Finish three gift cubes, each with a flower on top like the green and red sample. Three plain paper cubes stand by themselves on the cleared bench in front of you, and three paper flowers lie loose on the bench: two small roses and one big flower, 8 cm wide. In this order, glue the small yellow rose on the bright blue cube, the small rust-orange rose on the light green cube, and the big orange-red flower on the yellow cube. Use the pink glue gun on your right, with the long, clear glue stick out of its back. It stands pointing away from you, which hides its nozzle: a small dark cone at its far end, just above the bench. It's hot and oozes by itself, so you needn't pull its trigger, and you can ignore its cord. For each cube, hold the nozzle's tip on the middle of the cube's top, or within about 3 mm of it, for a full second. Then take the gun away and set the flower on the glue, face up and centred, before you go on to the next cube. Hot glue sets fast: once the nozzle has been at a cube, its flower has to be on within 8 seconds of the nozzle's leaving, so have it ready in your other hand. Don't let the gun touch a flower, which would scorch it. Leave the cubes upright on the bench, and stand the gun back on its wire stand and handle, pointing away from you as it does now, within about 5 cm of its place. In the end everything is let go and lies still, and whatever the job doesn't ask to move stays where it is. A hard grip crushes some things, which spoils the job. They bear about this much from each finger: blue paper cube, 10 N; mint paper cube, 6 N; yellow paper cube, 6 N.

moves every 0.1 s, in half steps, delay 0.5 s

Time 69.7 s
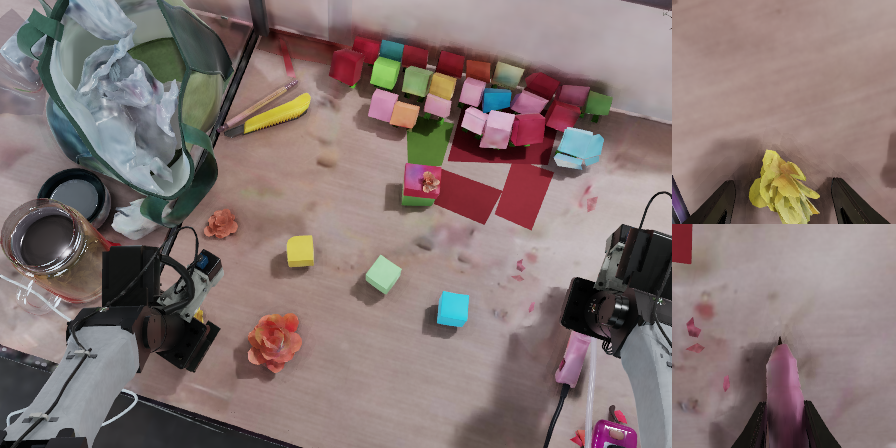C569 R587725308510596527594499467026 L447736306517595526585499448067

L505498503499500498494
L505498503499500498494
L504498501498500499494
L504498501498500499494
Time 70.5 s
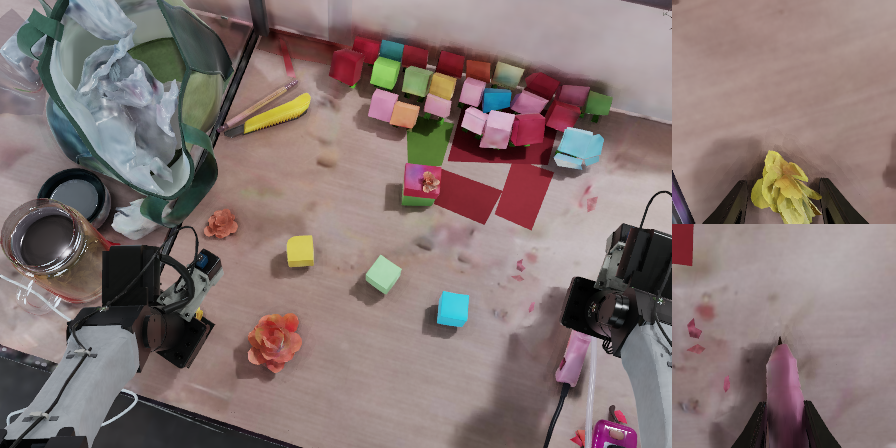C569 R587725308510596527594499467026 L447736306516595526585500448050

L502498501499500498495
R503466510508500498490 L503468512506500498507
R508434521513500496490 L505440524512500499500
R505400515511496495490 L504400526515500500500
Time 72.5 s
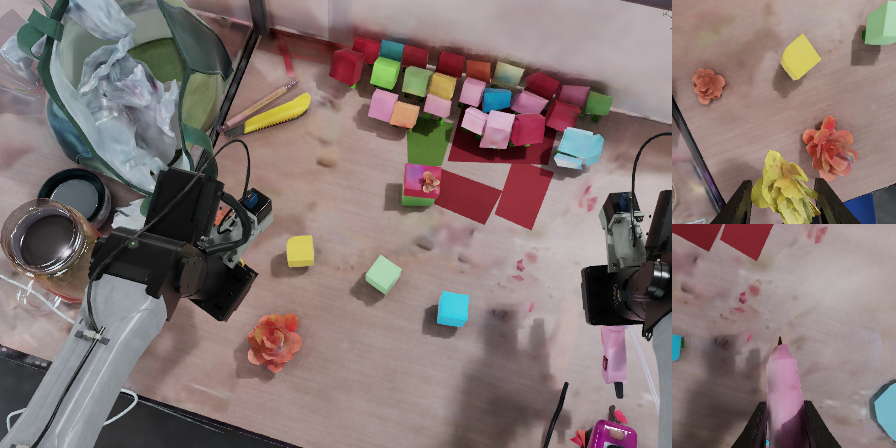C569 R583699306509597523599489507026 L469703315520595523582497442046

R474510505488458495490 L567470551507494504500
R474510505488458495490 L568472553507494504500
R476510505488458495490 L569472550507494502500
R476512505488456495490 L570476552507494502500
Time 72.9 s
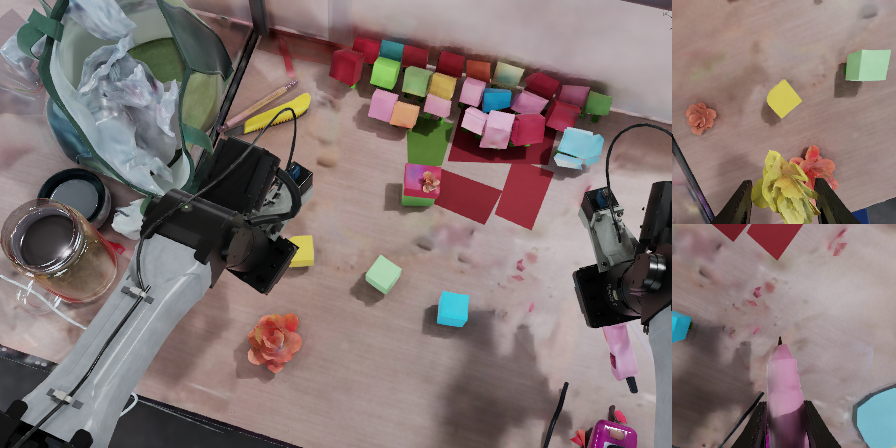C569 R579696306508597521596487526026 L482701322520595522581497442046

R474514505488452495490 L571482550507494502500
R478514504488458495490 L558486541507494502500
R476514503488454493490 L542500529507494502500
R474514504485450492490 L531512520507494504500
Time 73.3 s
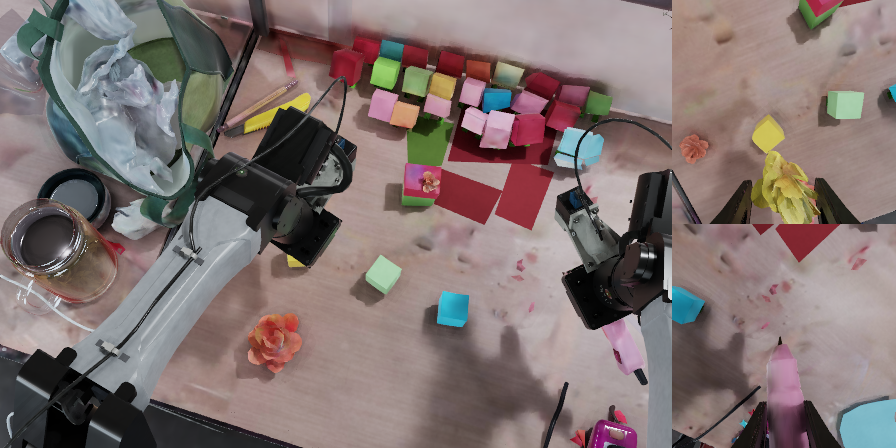C569 R576694306507598519589486544026 L494698330520596522581497442046

R470512505485446490490 L522516517507494504500
R470512505485442490490 L519514515509494502500
R472512504485442490490 L510506512507494502500
R472514504485442490490 L502502508505496503500
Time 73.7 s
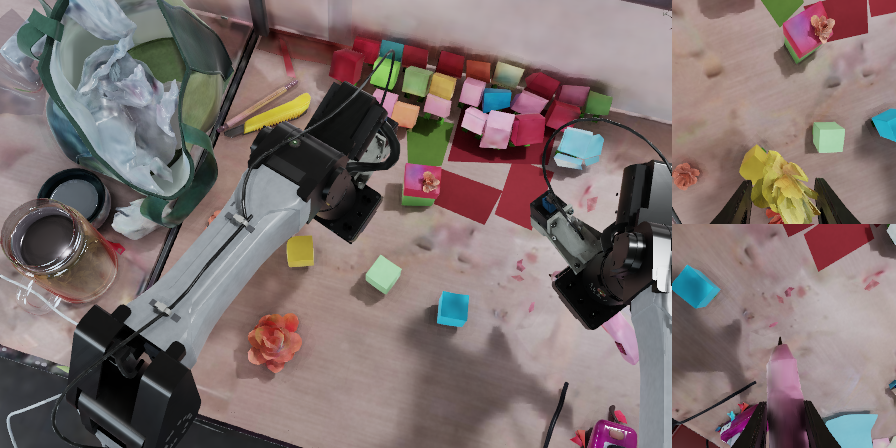C569 R573694307506598516578485561026 L505699335520596522581497442046

R472514504485442490490 L499504504504496505500
R472514504484440488490 L499504504504496505500
R470514503484440488490 L499504504504496505500
R470516505484440488490 L499502504506498505500
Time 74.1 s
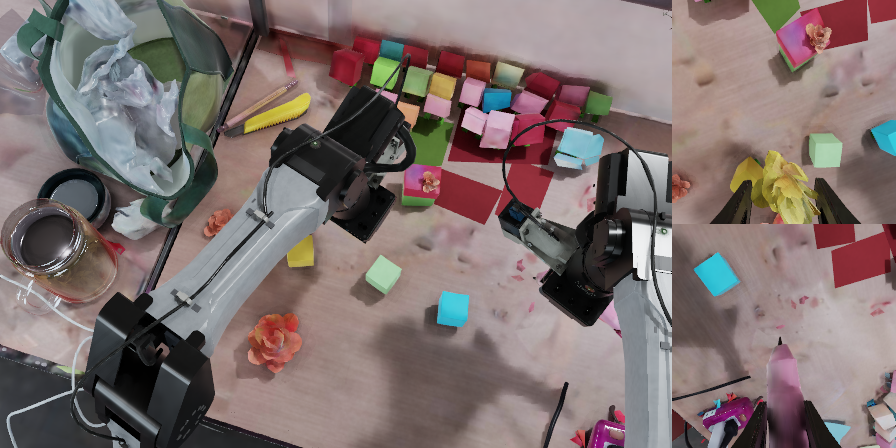C569 R568692307507599513559486580026 L508701337520595523582497442046

R468518503482442489490 L499502504506498505500
R468520505482442489490 L499502504504498505500
R468522505482442489490 L499502502504498505500
R466526506482442489490 L499502502504498505500
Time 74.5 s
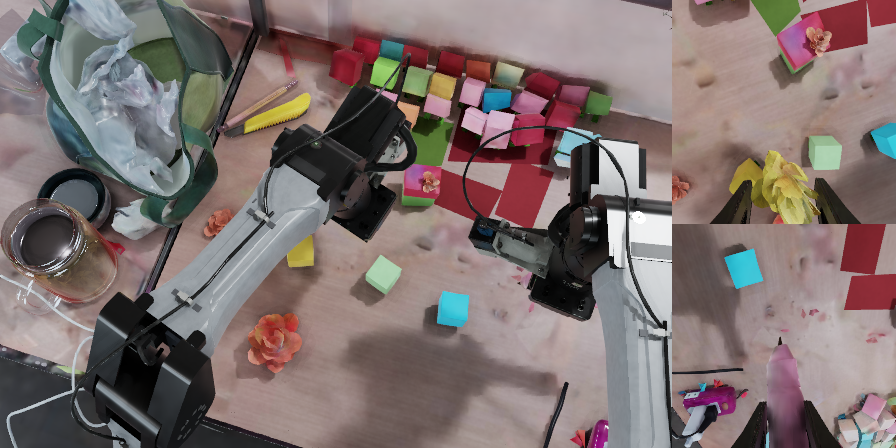C569 R563691308509599510534488593026 L508702337520595523582497443046

R466534506484446488490 L499502502504498505500
R466544506485452490490 L499502502504498505500
R478540502487466491490 L499502504504498505500
R486546502488478495490 L499502502504498505500
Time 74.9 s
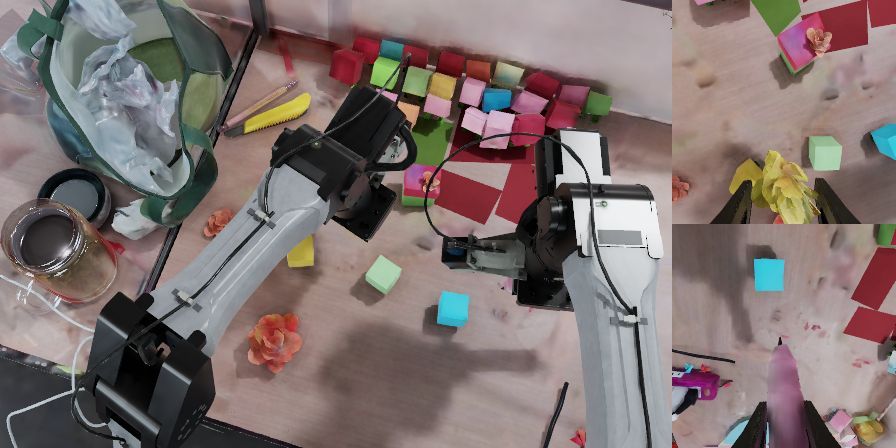C569 R557691309512599507506492600026 L508702337520595524582497443046

R492552502489488497490
R493560498487492498490 L497500505
R493562492484494496490
R493558490486496496490
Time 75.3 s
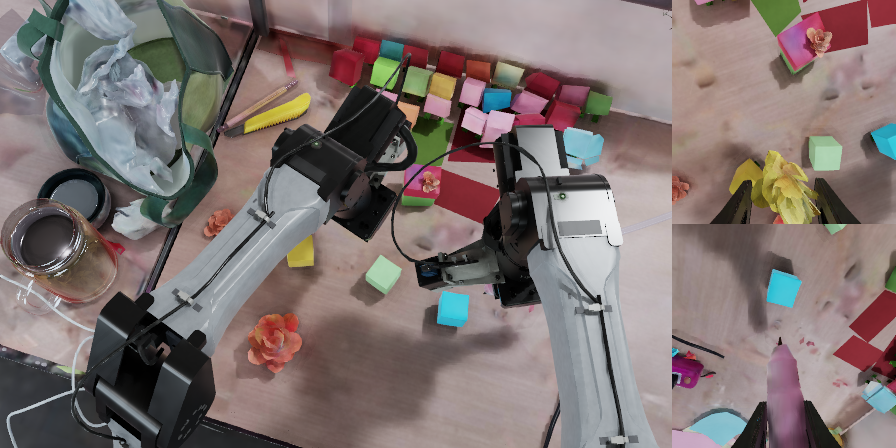C569 R551693310514599506482497598026 L508702337519595524582498443046

R493554492487496498490
R495554491487496498490
R495554491487498498490
R495552489487498498490
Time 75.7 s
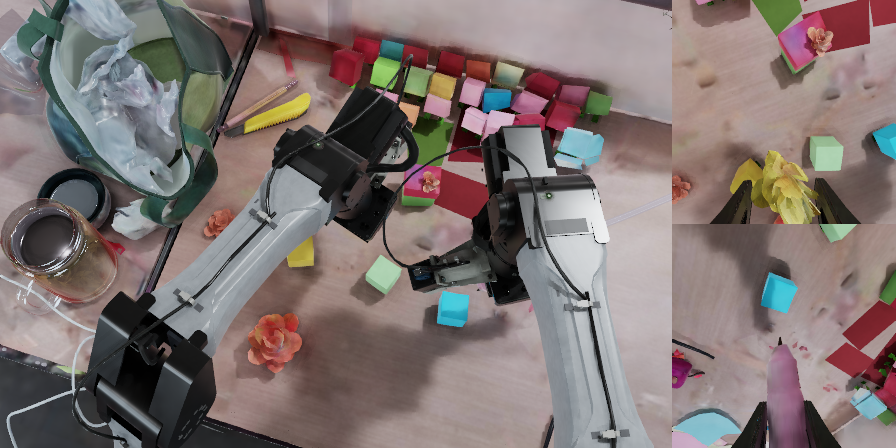C569 R550695311515599507479496598026 L508702337519595524582498443046

R495548489487498498490
R497542488487498498490
R499540490489498497490 L502496499
R499540490489498497490 L502496499
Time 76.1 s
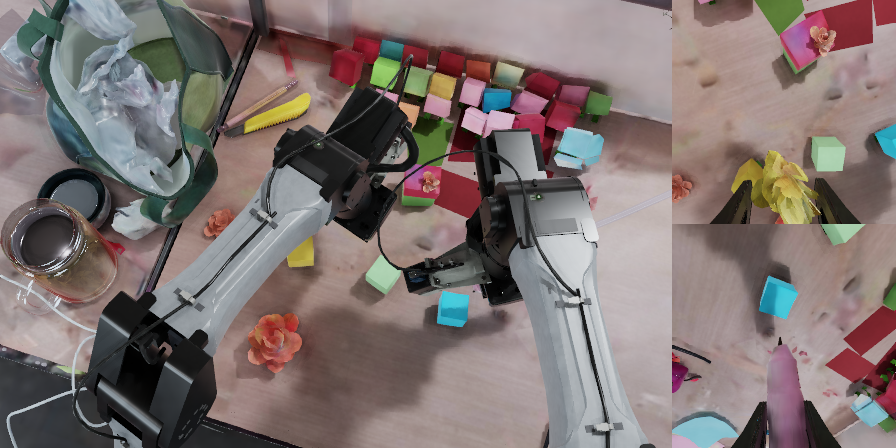C569 R550698312515599507478496598026 L507702337518595525582499443046

R499540488487498498490
R499540488487498498490
R499538488487498498490
R499538488487498498490
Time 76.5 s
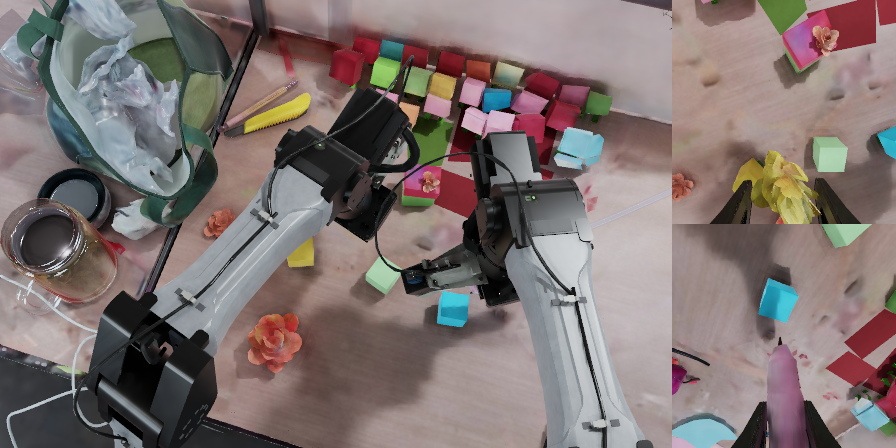C569 R549699312515599507478496597026 L507702337517595525583500443046

R499538488489498497490
R499538488489498499490
R499538488489498497490
R499536488489498499490
R499534488489498499490
R499534488489498499490
R499534488489498499490
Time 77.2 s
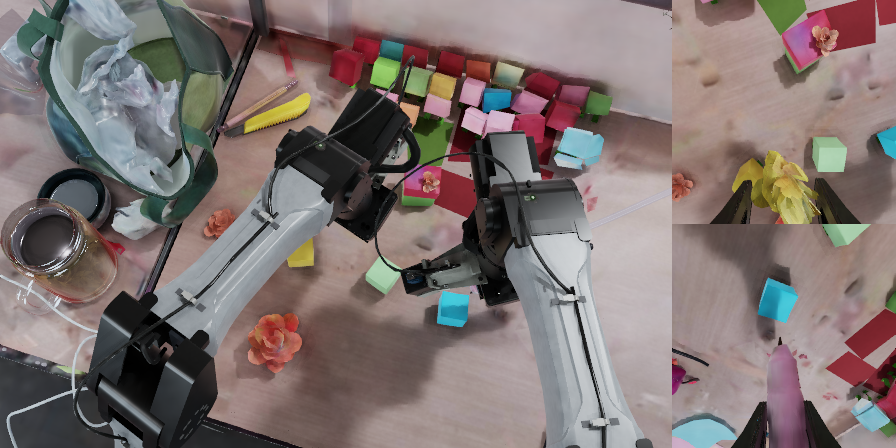C569 R549700312515599507478496597026 L508702337517595525583500444046

R499534488489498499490
R499534488489498499490
R499528490489498499490
R498520494493498498490
R497512497
R499506496
R499506498
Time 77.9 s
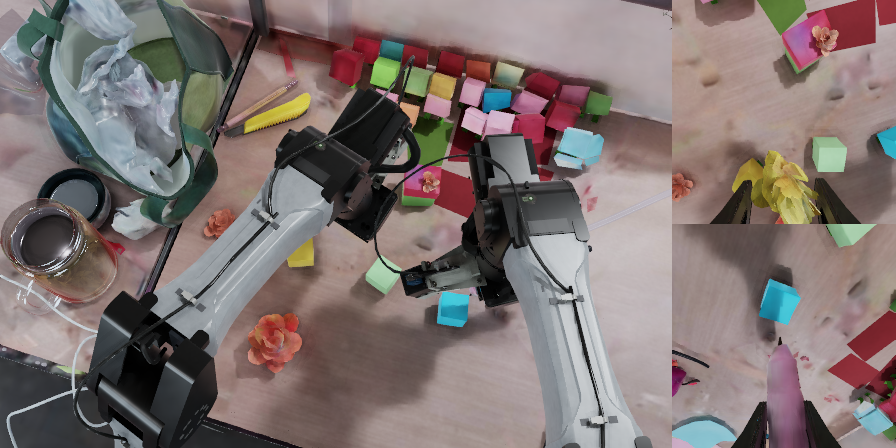C569 R549701311515599506478498597026 L508702337517595525583500444046

R501506498
R501504498
R501506498
R501504498
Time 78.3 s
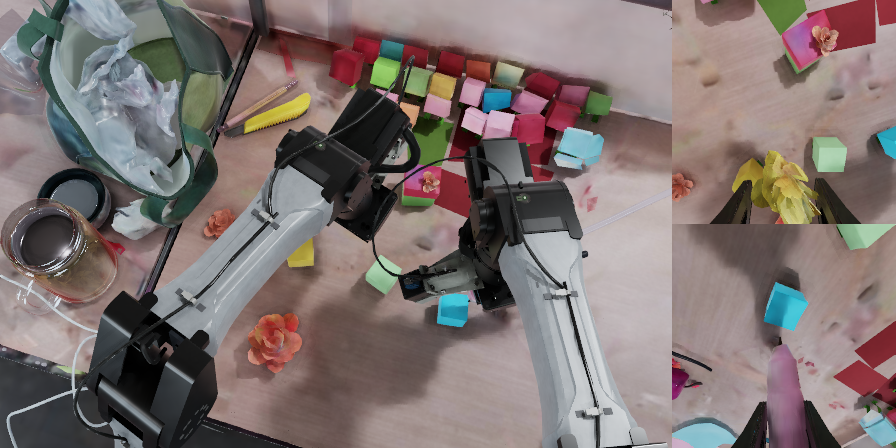C569 R549703311516599503477500597026 L508702337517595525583500444046

R501504498
R502504499
R502504499
R502504499
R502504499
R494516502496498499490 L504506501
R488524503 L507510502
R485528505 L509514502
R487524504496498499490 L509518503
R490520501 L507520502
R490518503496498499490 L504524501498500501500
R493512504 L502526501
R495512504 L502530499
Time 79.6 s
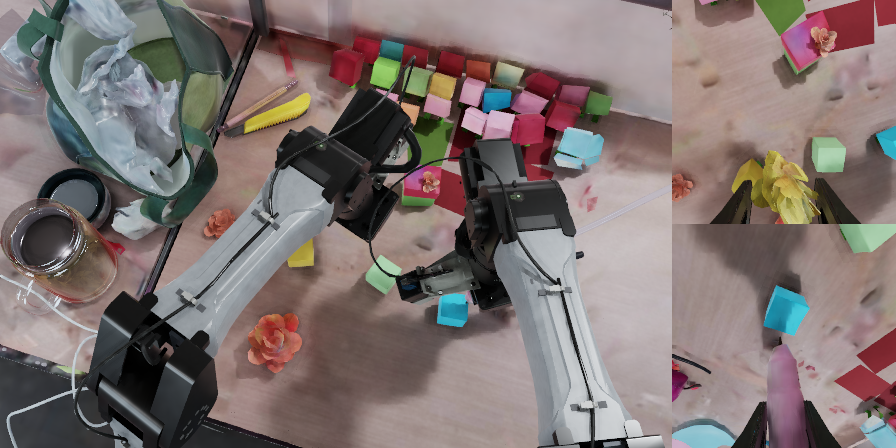C569 R548706311516599502476502597026 L508702337518595526582500443046

R498512507 L501534496495502504500
R499510504498500501490 L501536496495502504500
R500512500 L500538494493502504500
R500510500 L498538492493502506500
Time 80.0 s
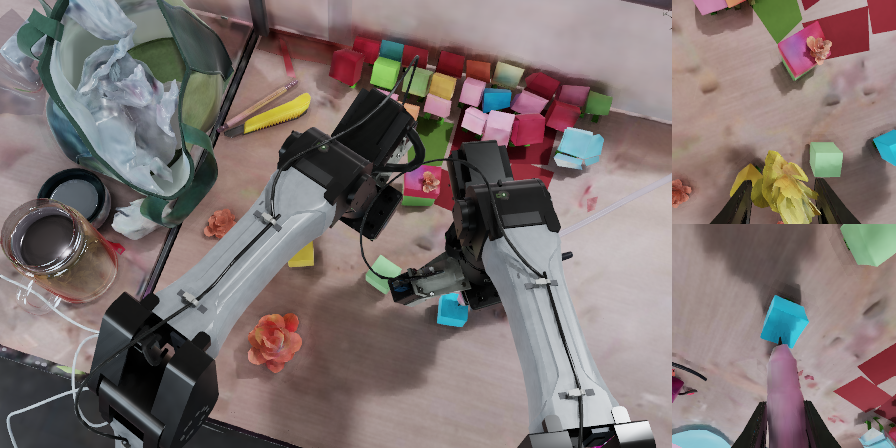C569 R546709311516599499475505597026 L510702338519594527582500443046

L498538492493500506500
L496538493493500506500
L496538493493500506500
L496538493493500506500
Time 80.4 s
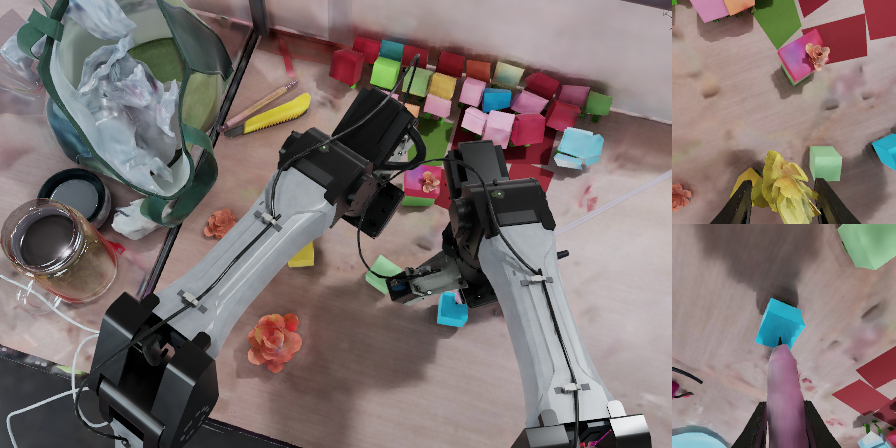C569 R546711312516599499475505597026 L510701339520594528582500443046

L496538493491500505500
L494540493492500507500
L494538493493500506500
L494538493493500506500
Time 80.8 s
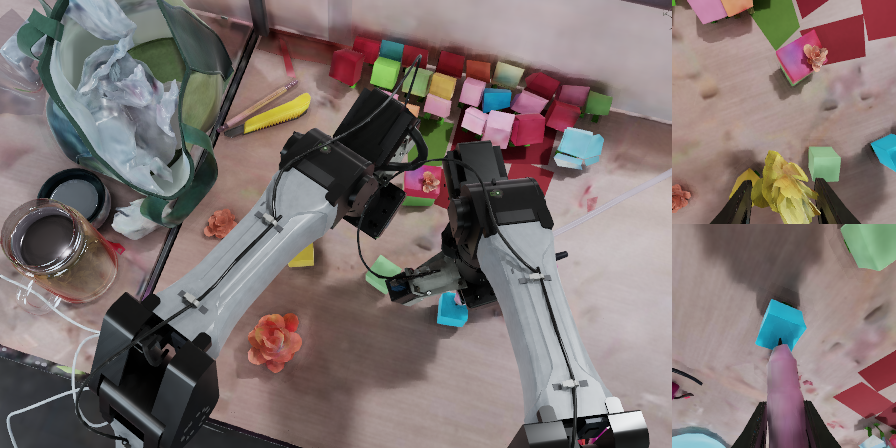C569 R546711312516599499475505597026 L511701339520594528582500443046

L494538493492500507500
L494538493492500507500
L494538493492500507500
L494538493493500504500
L494536493493500504500
L493538492492500507500
L493538492492500507500
L493536492492500507500
L493536492492500507500
L493538492492500507500
L493536492492500507500
L493536492492500507500
L493538492492500507500
L493536492492500507500
L493536492492500507500
L493536492492500507500
L493538492492500507500
L493536492492500507500
L493534492493500504500
L493530492493500504500
R499470504504500501490 L493528492493500504500
R498440507511500501490 L494526493495500504500
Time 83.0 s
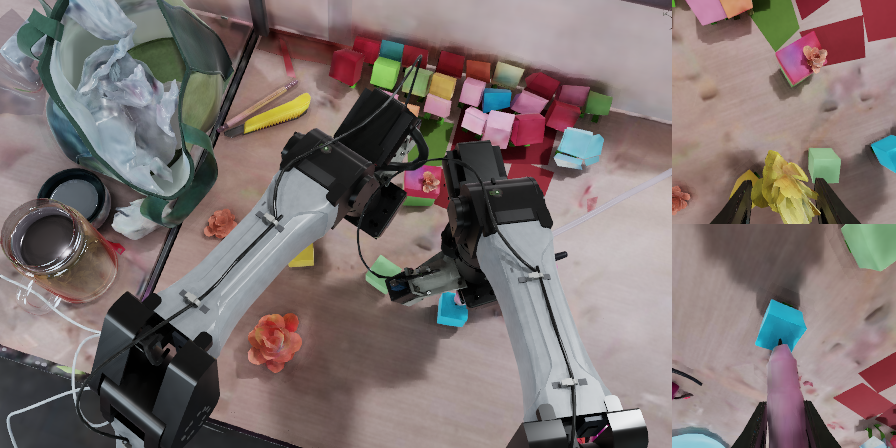C569 R546711312516599499475505597026 L511702339520594528582500443046

R498426509513500502490 L494526493495500504500
R506418484513498500490 L494526493495500504500
R511416459509498502490 L494526493495500504500
R514414448509498502490 L494526493495500504500
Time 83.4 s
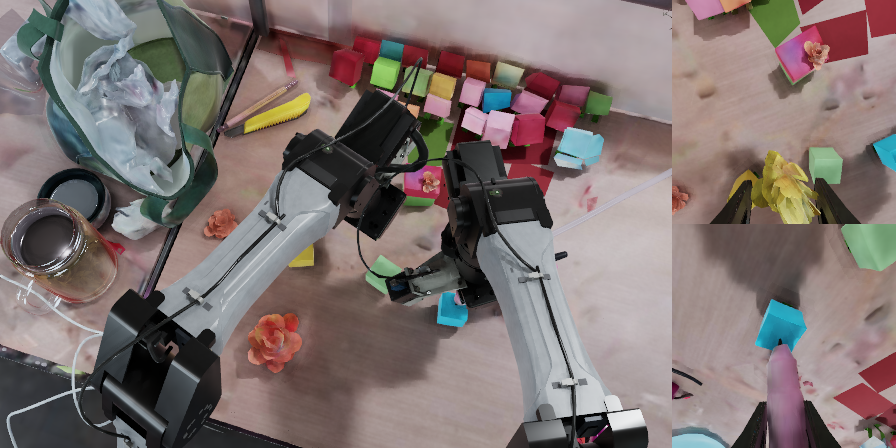C569 R546711312516599499475505597026 L511703339520594528582500443046

R516420433513496500490 L494520495
R520436419511494501490 L498512499
R524452412509492502490 L498508501
R525458415511492501490 L499506502
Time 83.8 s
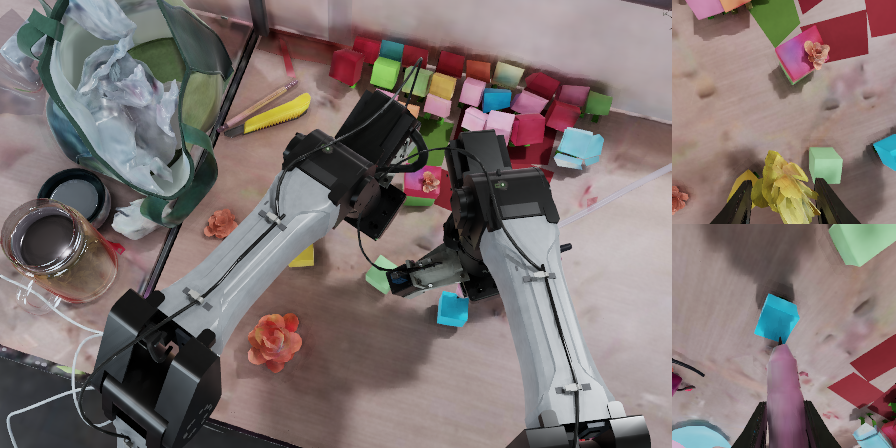C569 R546705312516599499474505597026 L510704338519594527582500443046

R525464414511490503490 L516508477499506502500
R525468414511490503490 L534508452499512502500
R517474439509492502490 L533506455500510500500
R511478447509492502490 L541496455502512499500
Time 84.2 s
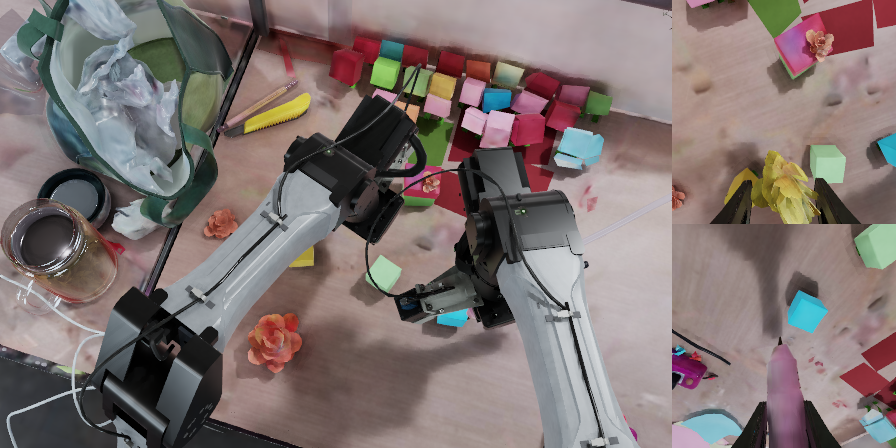C569 R548697301516599501472503596026 L510705338518595526582500443046

R511484447507492502490 L547488455503514497500
R515484437507492502490 L554486451503518497500
R515482437511494503490 L561492445503522497500
R513486440511492503490 L561500445503522497500
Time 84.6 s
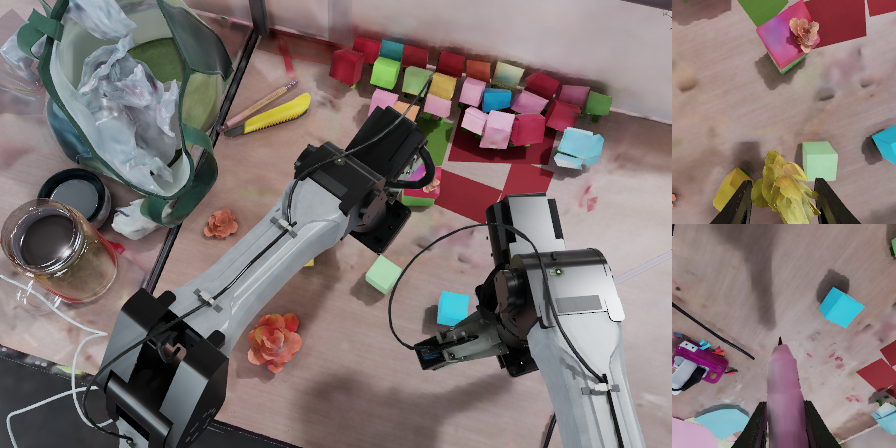C569 R552694289515599505469500595026 L515709332518596523578500438046

R512490440509492503490 L557506446503522497500
R513494438507492502490 L554520444501522498500
R512496436507492502490 L551532447500522500500
R510496443507492502490 L538534460501518502500
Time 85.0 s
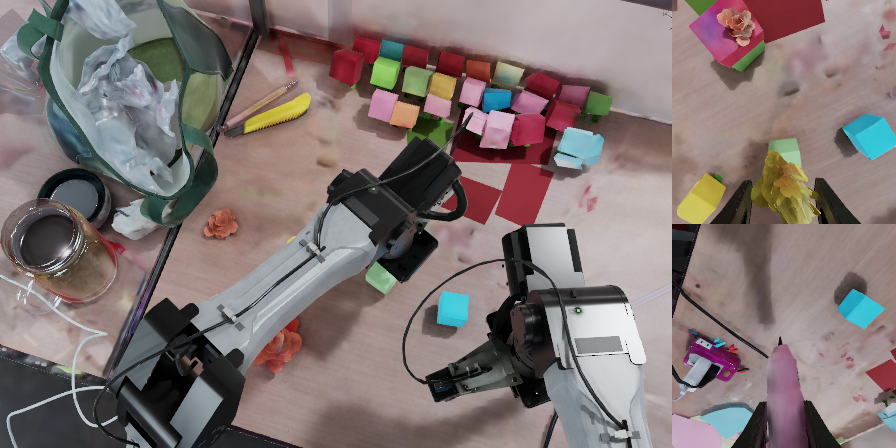C569 R554693282515599506467499594026 L523709324520596521572500430046

R511512453509492503490 L527540471499514502500
R511526461509492503490 L519538480499510502500
R510528464507494502490 L515532487499508502500
R504524478505494503490 L509528489499506502500
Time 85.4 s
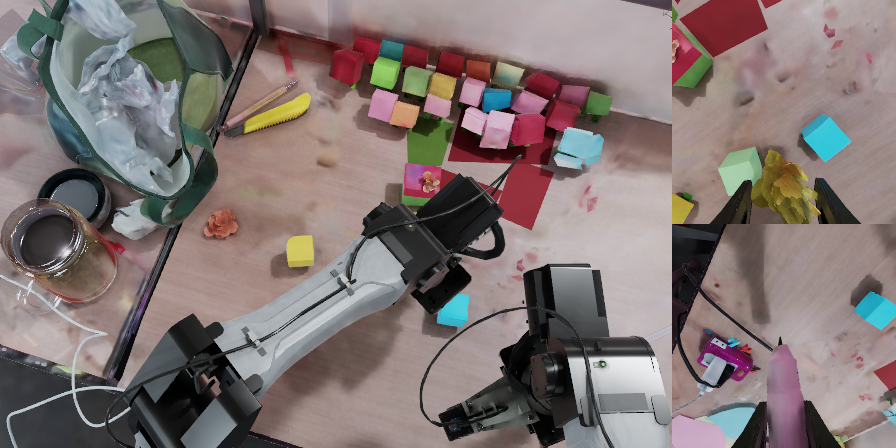C569 R557693273514599508464498593026 L534711315525595520563500422046

R499520490505494503490 L506524492
R499520496504496501490 L505522494
R498518494 L505520494
R500516492 L503518495
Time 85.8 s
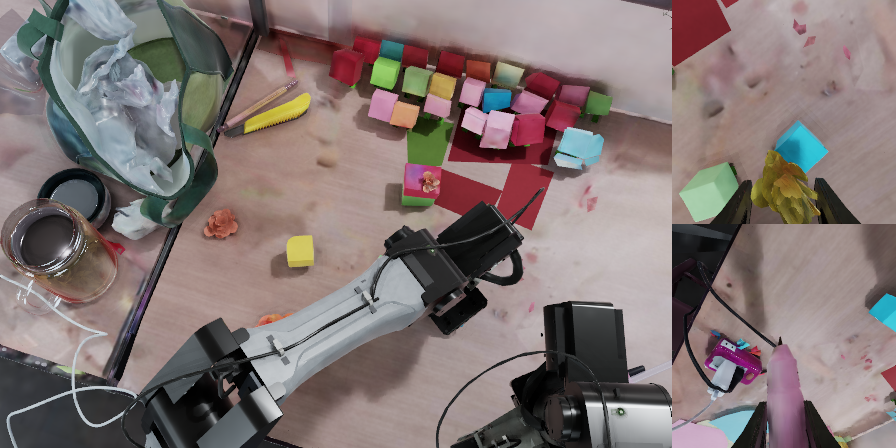C569 R559696268513599510462495593026 L538716311526595519559500419046

R499510490 L503518495
R499508488 L503520497
R499506490 L503518497
R499506490 L501518496
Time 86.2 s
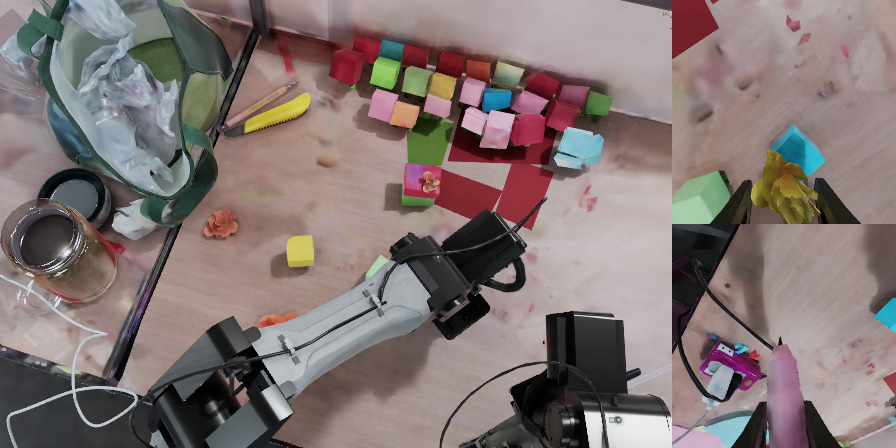C569 R559699269512598512461493592026 L539719310526595518558500418046

R499504490 L503516495
R499504490 L503512495
R499504490 L501510496
R499504490 L499508498
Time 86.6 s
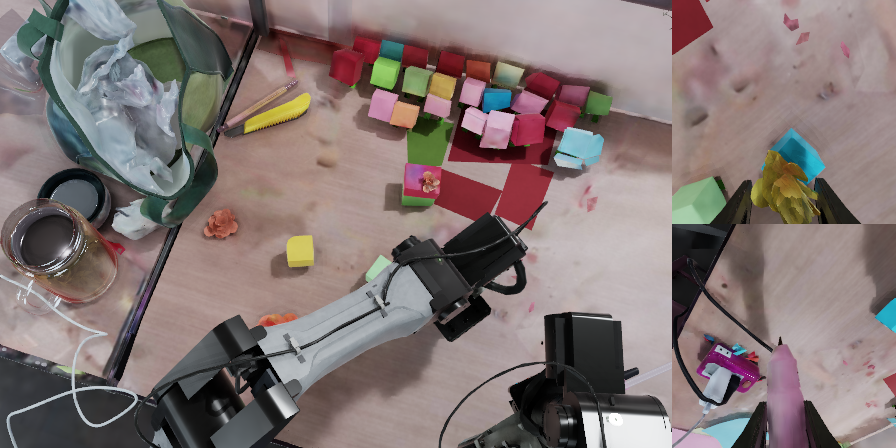C569 R559700269512598512461493592026 L540721310526595518557500418046

R499504490 L499508498
R499502490 L499508498
R500498494 L499508498
R499496496 L499508498
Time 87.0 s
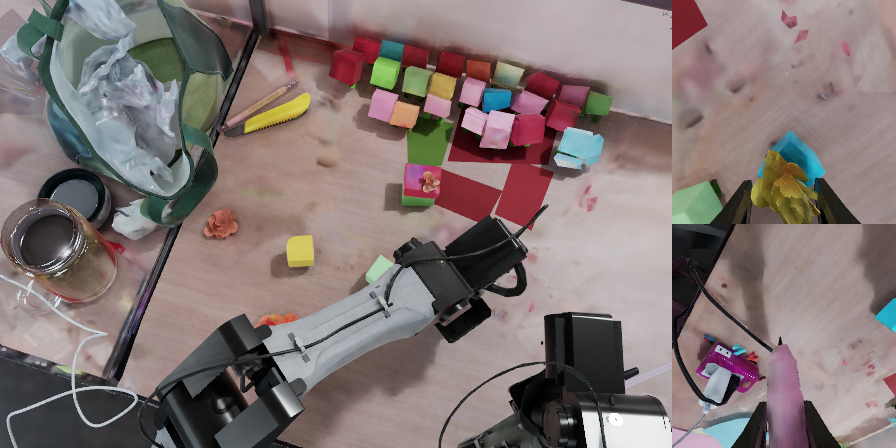C569 R559700269512598512461493592026 L540722310526595518557500418046

R499496498 L499508498
R499496498 L499506498
R499496498 L499504498
R499496498
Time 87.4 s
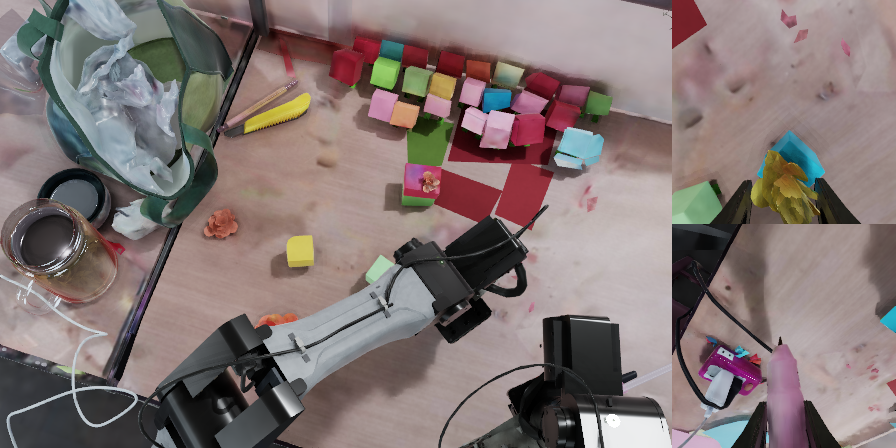C569 R559701268512599511460494592026 L540722310526595518557500418046

R499496498
R499496498
hold
hold
